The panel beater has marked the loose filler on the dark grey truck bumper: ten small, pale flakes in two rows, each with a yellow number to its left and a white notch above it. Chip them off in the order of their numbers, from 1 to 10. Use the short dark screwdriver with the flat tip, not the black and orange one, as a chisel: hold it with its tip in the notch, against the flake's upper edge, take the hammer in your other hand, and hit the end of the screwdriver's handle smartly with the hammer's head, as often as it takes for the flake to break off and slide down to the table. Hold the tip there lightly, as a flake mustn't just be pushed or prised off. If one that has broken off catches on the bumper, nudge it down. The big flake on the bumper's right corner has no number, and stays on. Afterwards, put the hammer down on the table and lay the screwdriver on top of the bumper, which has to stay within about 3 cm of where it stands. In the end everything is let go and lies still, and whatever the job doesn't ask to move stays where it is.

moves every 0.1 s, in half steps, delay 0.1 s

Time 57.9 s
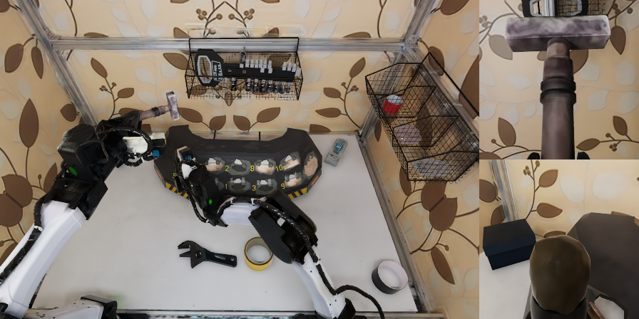C551 R448681393445508583583506555024 L433623385526505596495600496021

R506510497
R504512496
R504512496
R504512496
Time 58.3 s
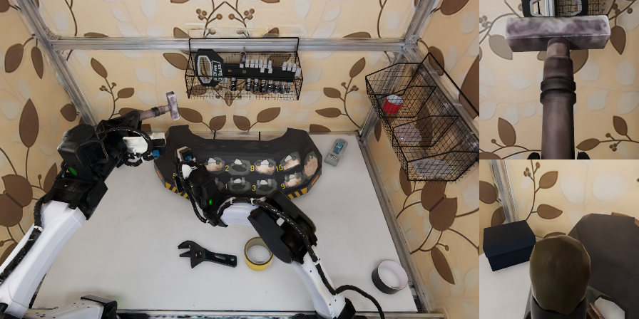C551 R447681393445507583583506555024 L433623385526505596495600496021

R504512496 L495626494
R504512496 L493756491
R506512495 L493738491
R506512497 L498634500
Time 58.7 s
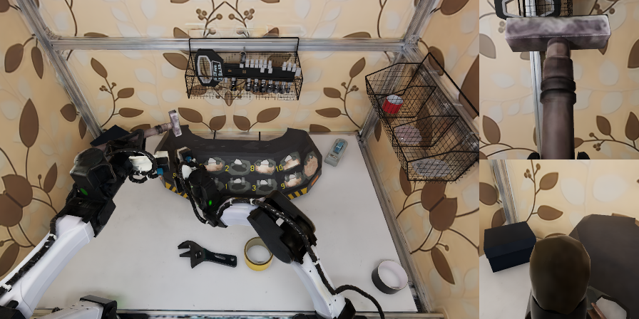C551 R447681393445507583583506555024 L432647383526507596497600494021

R504502498 L505458506516502503490
R507480507506504503490 L506408503516502503490
R507482507 L508376503514502503490
R507486505 L508358501514502503490
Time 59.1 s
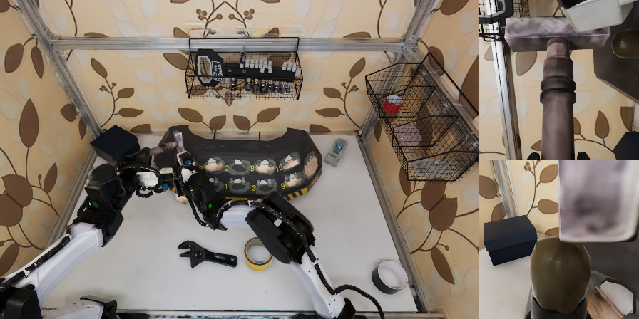C551 R447684392445508583583506555025 L432654384526510596496600491021

R504492504 L508362495510502503490
R502494502 L507380493
R500494500 L508406495
R500494500 L506420495492500505490
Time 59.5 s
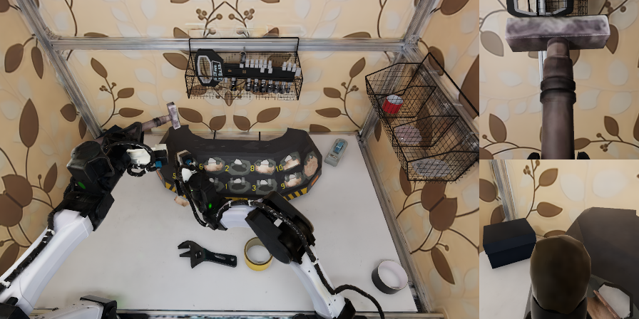C551 R447683392445507583584506554024 L432630385526501597498600500021

R500494500 L506458497492500505490
R500496500 L508492501490500505490
R500496500 L511522505488502505490
R500496500 L511526507488502505490
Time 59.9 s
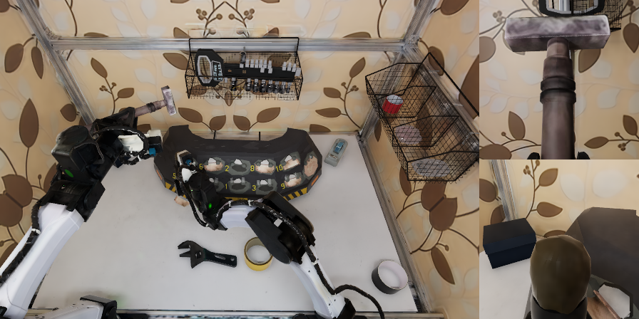C551 R447683392445507583584506554024 L431620384525500597498600500021

R498496500 L509514505494502505490
R500496500 L508504503
R500496500 L506498501
R500496500 L506494499
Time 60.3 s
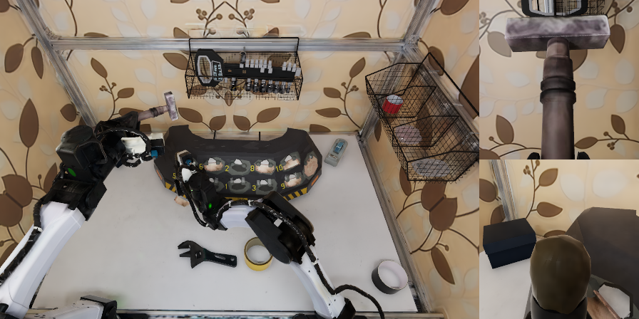C551 R447683392445507583584506554024 L432624385526505596497600496021

R500496500 L502492500
R500496500 L500492500
R500496500 L498492500
R500496500 L498496500
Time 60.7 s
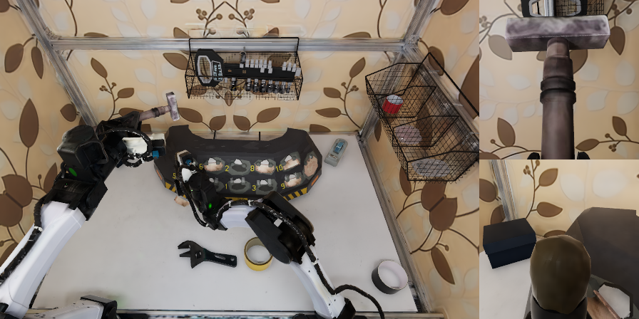C551 R447683392445507583584506554024 L433623385527505596496600496021

R500496500
R500496500
R500496500
R499464488498500500490 L495470494498500500490
R496430474496500500490 L491442491496500500490
R536406473492500499490 L526422498492502499490
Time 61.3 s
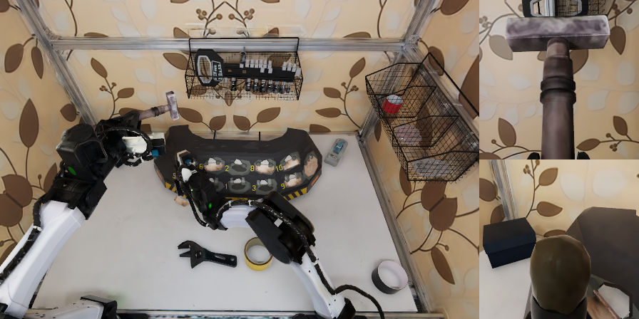C551 R448682392445508583584506554024 L433621385527505596495600496021

R574396477490502499490 L565422504488506497490
R602424495484502497490 L593454530480506498490
R612464518479500494490 L603492551472506499490
R596512535477500488490 L578530565468500499490
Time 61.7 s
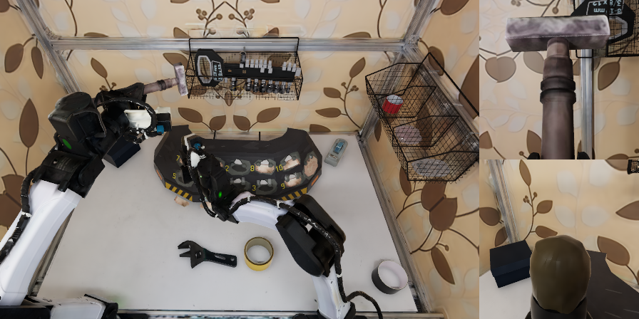C551 R459659390447505584584508553024 L444601386532502595497600499021

R571544534475496486490 L554546567468494501490
R540556522477492488490 L533544553474494500490
R523550514479490492490 L522528540482494500490
R508534503486490495490 L510514517490496497490
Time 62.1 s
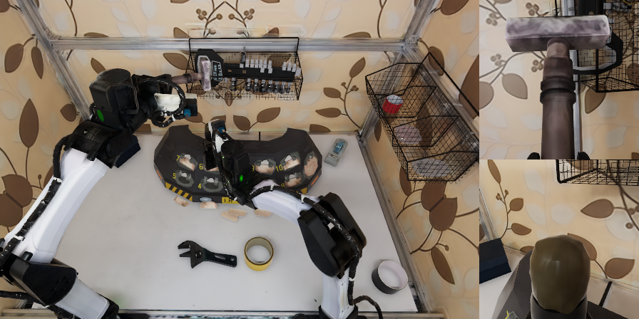C551 R473658398450512585586508550024 L455606398532514594494599487021

R498524496490492497490 L504504502493498495490
R495516494492494499490 L499502494495498494490
R495514494494496499490 L499500494
R495512494494498501490 L499500494
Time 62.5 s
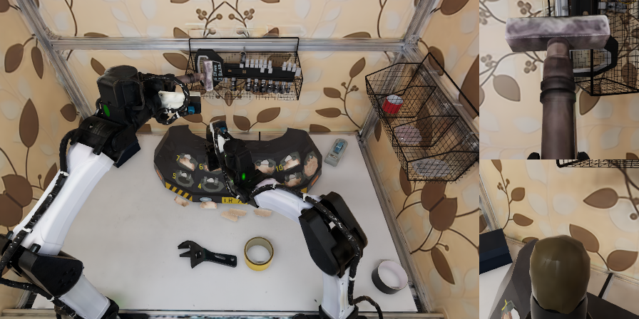C551 R474661398447516583585508552024 L456607399531517593495599484021

R498508496 L499500494
R498508496 L500500496
R498506496 L498498496
R498504498 L498496496
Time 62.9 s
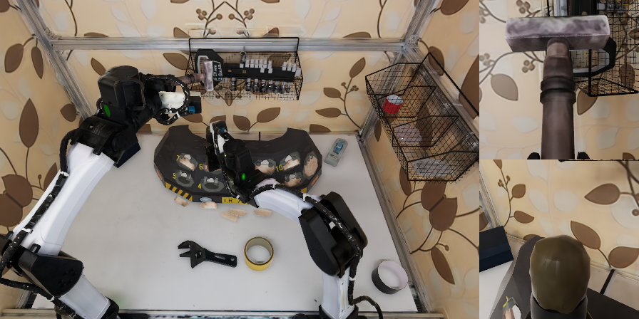C551 R473662397447518583585509552024 L456607399531518593496598483021

L498496496
L500494496
L500494496
L500494496
L500494498
L498494498
R501506506 L498494498
R501510512 L500496498
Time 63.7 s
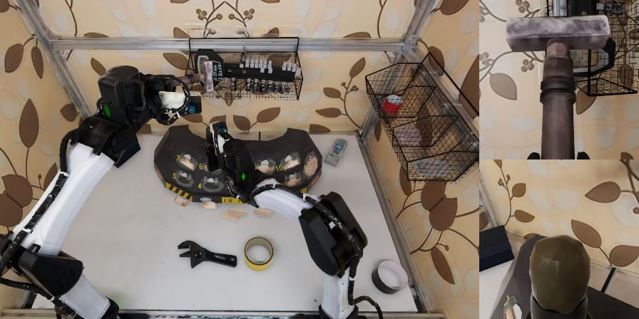C551 R473662397447518583585510552024 L456607399531518593497598482021

R499514516
R500518518
R500522522
R498526522
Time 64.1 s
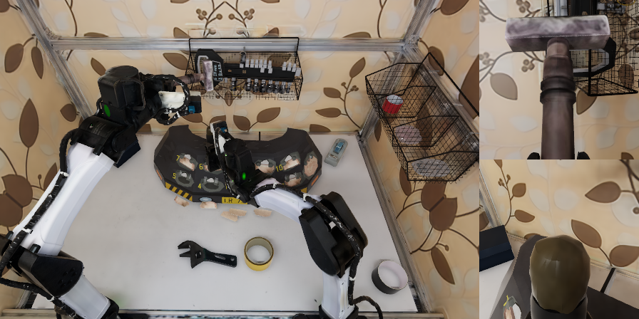C551 R474662398447518583585510552024 L456607399531518593497598482021

R496528520
R494528521
R494528517
R493526515
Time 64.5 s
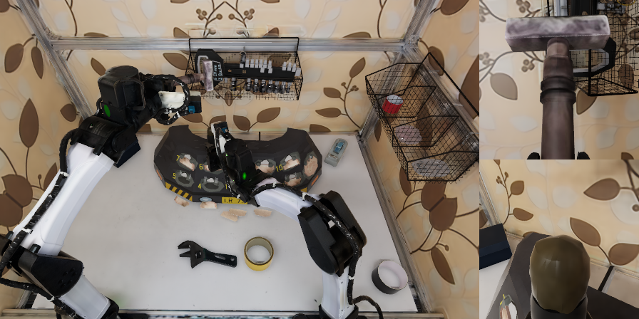C551 R474663398447519582585510552024 L456607399531518593497598482021

R493526511
R493530509
R492536505
R492542503
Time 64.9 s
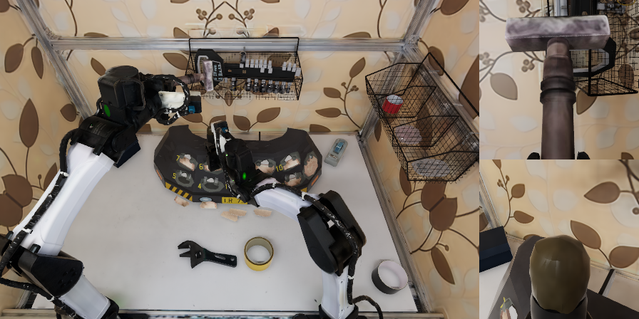C551 R474663399446517583584511553024 L456607399531518593497598482021

R494544501
R496540500
R496536502
R494530505
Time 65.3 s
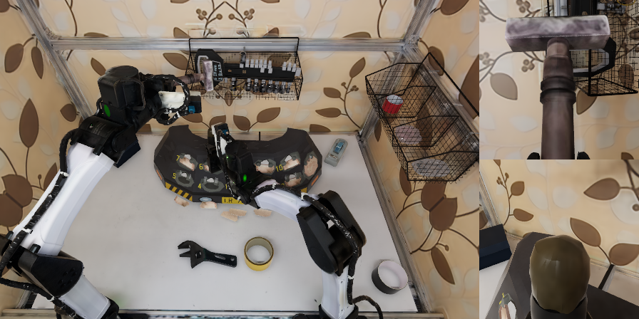C551 R474665398446518583584511553024 L456607399531518593497598482021

R494528505 L500620482
R492526505 L500632478
R494526505 L501750464
R494528505 L505670491
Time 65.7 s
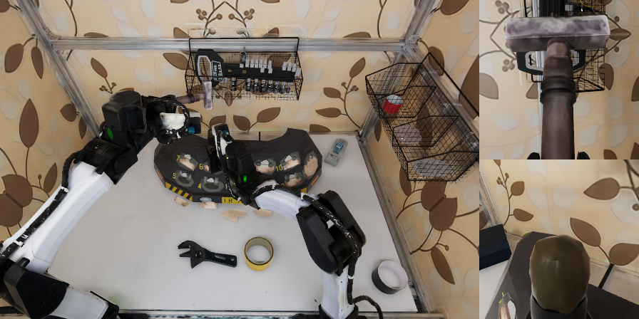C551 R474665398446517583584511553024 L455623394531521593495598480021

R496526502 L504594504512498495490
R496508502 L502470520514498495490
R496506498 L500434524508498499490
R498506498 L500408526506500499490
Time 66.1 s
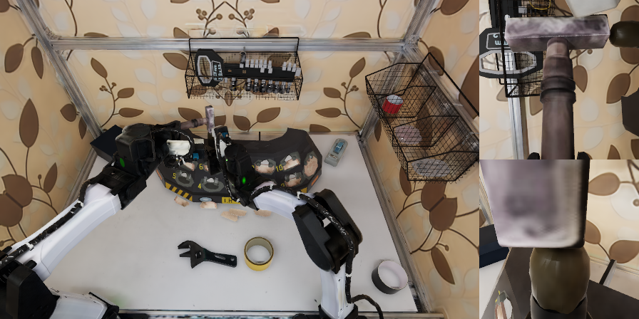C551 R474667399447517583585511552024 L455637392531519593496598481021

R498506498 L501402530
R498506498 L503426530494500505490
R498506498 L503456536485500509490
R498506498 L504482540479500512490
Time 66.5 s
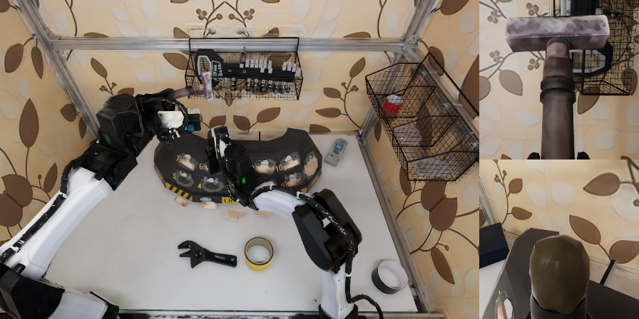C551 R474667399447517583585511552024 L456610393532506595502600493021

R500506500 L504494542477500512490
R500506500 L503526536477500512490
R500506498 L503550532477500512490
R500506500 L503570528477500512490
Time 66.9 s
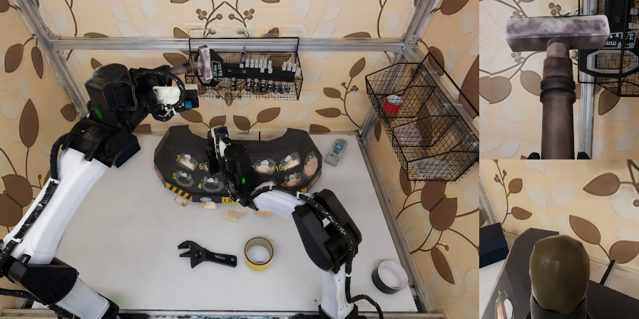C551 R474667399447517583585511552024 L456598395532507595501600493021

R500506500 L503572532479500510490
R500506500 L503562532485500507490
R500506500 L503550532489500507490
R500506500 L504542526490498505490
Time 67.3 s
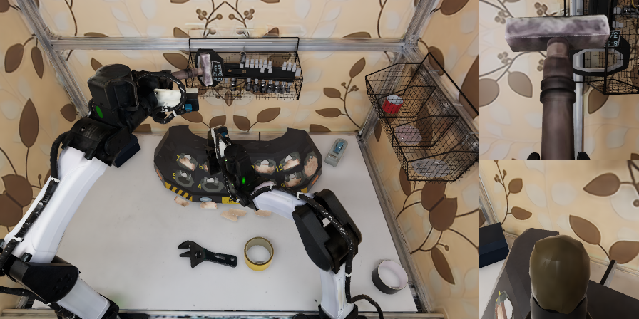C551 R474667399447517583585511552024 L456602396532513594498599487021

R500506500 L504532518492500505490
R500506500 L503518508
R500504500 L500506500
R500504500
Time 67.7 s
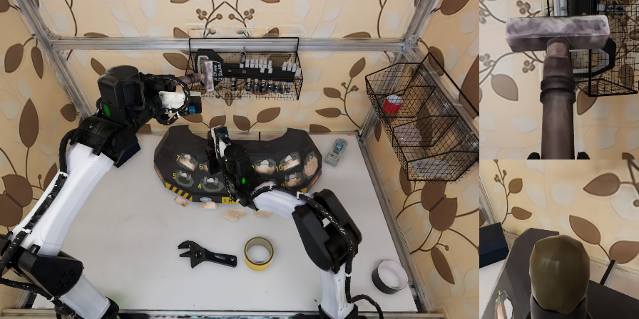C551 R474667399447517583585511552024 L456607399531518593496598483021

R500504500
R500504500
R500504500 L498494498
R500504500 L498492496
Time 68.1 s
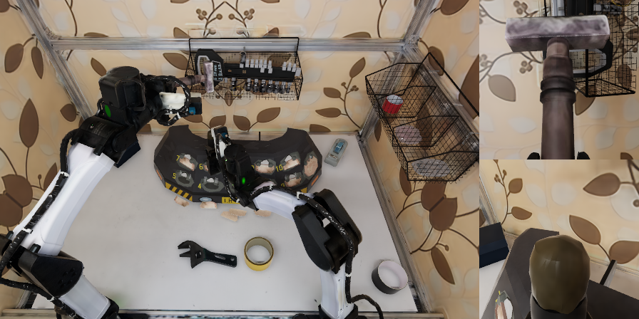C551 R474667399447517583585510552024 L456608399531519593496598482021

R500504500 L498490496
R500504500 L500490496
R500504500 L500490496
L500490496
L501524486
R500504500 L502562478
R500504500 L501654464
L500716460
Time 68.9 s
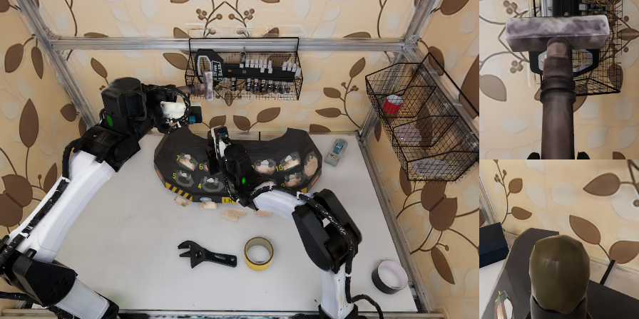C551 R474667399447517583585510552024 L455617397531520593495598481021

L504654474508498495490
L510554495514498495490
R502480504506500503490 L515446511514500495490
R509464509511502505490 L516400517514502495490
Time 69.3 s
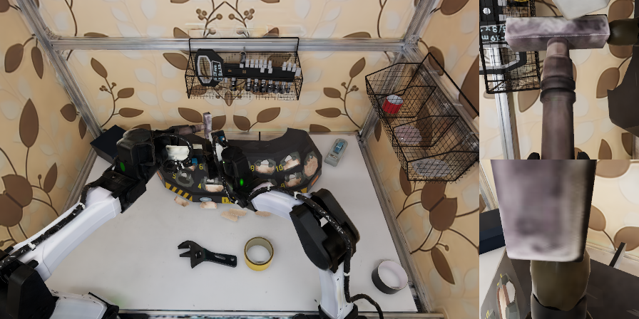C551 R472673397446523581584510553025 L453644391530523593494597478021

R509464507511502505490 L512376519510502495490
R505464506511502505490 L510372521
R505466506511502507490 L510394519
R505466506511502507490 L512424521488502505490
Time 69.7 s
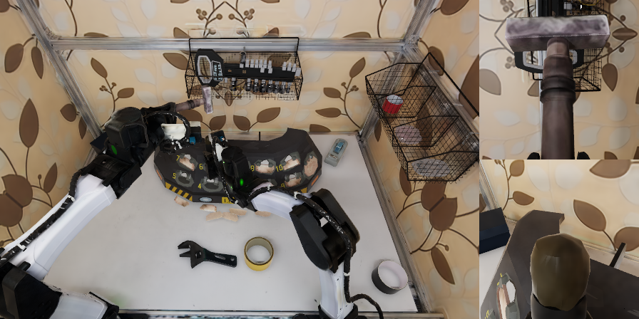C551 R472672397446523581584510553024 L455620394531510595499599490021

R504470504509502505490 L510450523481502508490
R504478502504502504490 L508464523479500510490
R504484500 L506496518479500510490
R502486500 L503522512481500508490
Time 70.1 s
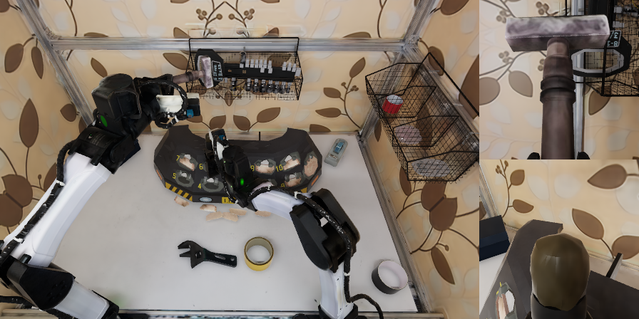C551 R472670398446519582584509553024 L456603396532508595500600492021

R502486498 L503542510481500508490
R502488498 L503544512483500508490
R502488498 L505534512486500505490
R500492498 L505526512490500505490
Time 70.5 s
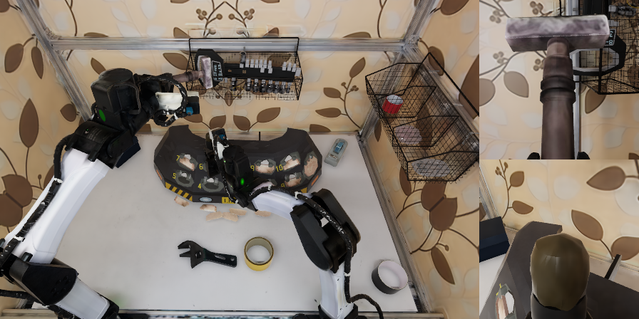C551 R473669398446519582584509553024 L456604396531513594498599487021

L505518510492500503490
L503508506
L500494500
L498488496
